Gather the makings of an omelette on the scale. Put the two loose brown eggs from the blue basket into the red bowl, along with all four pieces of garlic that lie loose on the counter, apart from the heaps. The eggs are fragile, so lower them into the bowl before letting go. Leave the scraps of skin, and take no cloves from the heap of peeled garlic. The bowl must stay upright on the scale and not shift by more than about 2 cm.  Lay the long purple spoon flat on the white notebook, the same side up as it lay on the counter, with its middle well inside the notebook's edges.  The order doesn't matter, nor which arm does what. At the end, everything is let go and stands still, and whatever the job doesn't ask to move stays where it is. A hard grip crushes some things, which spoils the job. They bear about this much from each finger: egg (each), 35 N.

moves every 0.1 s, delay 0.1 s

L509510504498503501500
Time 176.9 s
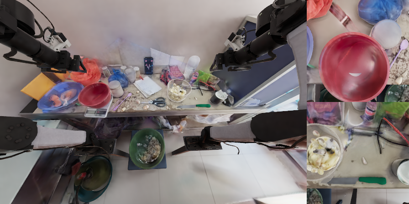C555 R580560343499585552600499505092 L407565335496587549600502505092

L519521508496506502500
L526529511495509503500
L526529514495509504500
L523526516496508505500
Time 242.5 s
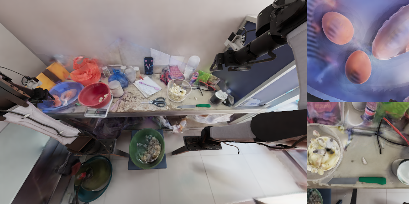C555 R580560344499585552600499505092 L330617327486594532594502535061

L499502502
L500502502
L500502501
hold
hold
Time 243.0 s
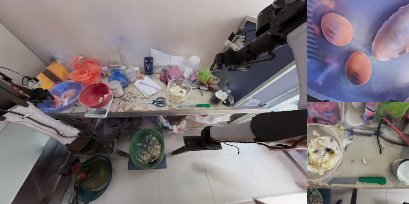C555 R580560344499585552600499505092 L329617328487594532594502533061

hold
L498510501500508500500
L496519502500515500500
L495526502500521500500
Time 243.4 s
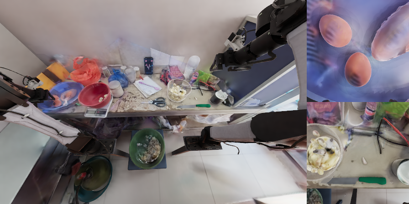C555 R580560344499585552600499505092 L329618328488594533596502529061

L495527502500524500500
L497526506501521501500
L498526510501517501500
L501524510501511501500
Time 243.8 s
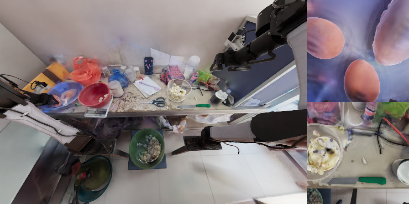C555 R580560344499585552600499505092 L327628328496594534600501510061

L502523510501506500500
L503516508501503500500
L505513506
L508511504499501498495
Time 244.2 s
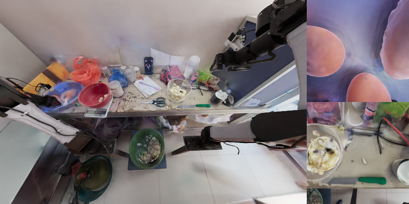C555 R580560344499585552600499505092 L325633330495593536600504504061

L510511502499501498495
L511510501499501497493
L511509501498501497493
L511508501498501497493
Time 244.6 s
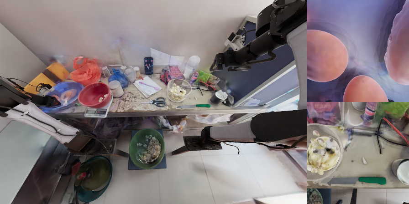C555 R580560344499585552600499505092 L324634331495593536600504504053

L511508500498501497493
L511508500498501497493
L508506498499500497493
L504503499499500498493
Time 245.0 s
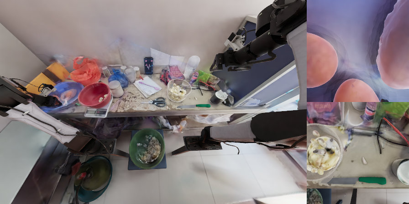C555 R580560344499585552600499505092 L326635331496594535600503503043

L502501499499500499493
L502501499499500499495
L501501499500500499495
L499489500501500502506
